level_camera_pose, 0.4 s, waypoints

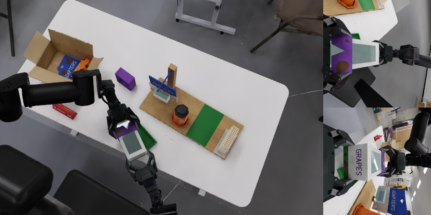R -100 1278 206, -40 26 88, 91 0 42, 81. L -138 1231 286, 30 71 -64, -91 0 -42, 88. Camera 1340, 0 95 31, 100 0 0
R475819302460526588591500542081 L465808321530571436409500458088

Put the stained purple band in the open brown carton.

R475819302460525588591500542041 L458807336530571436410500457084
